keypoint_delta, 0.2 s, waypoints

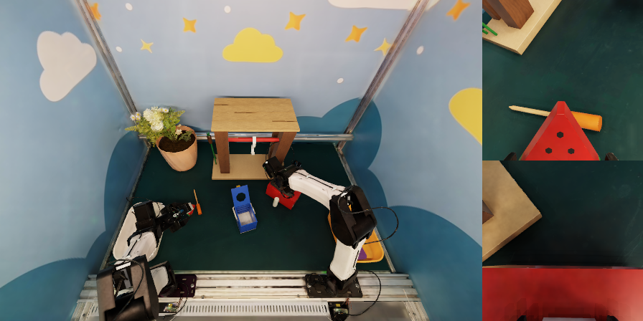R 228 786 498, 31 84 44, 79 3 -61, 51. L -216 796 373, 54 50 67, 53 42 -74, 55. Camera 884, 2 77 64, 100 -2 0

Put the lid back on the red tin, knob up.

R498492495498503499505500494 L500500500491493513509507487
